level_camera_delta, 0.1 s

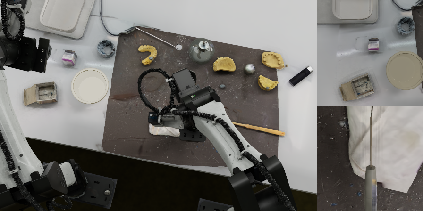R 89 1049 197, 1 100 -2, 9 2 100, 7. L -283 791 328, 11 88 46, 97 0 -24, 94. Camera 1101, 0 97 24, 100 0 0

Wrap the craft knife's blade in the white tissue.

R509514502502499500495 L500500500
